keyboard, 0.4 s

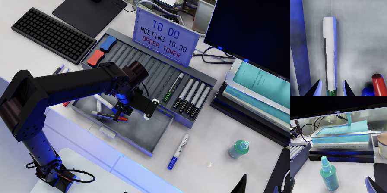R 305 702 79, 30 8 95, 94 17 -31, 88. L -46 824 365, 16 98 10, -48 17 -86, 26. Camera 867, 0 90 43, 100 0 0

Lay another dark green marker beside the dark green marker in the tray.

L> d2 f12 w1 x22
